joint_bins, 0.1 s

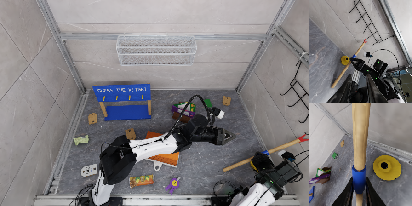R joints -59 29 17 -25 -31 18, 186 -446 128, 79 -32 -52, -59 -59 -55, 22. L joints -63 115 89 14 23 -47, 218 -261 270, 6 -98 -18, -61 -18 77, 31. Camera -121 65 891, 64 -1 -77, -1 -100 1

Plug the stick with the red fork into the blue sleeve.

126 129 129 128 127 128 0 127 129 130 125 127 128 86
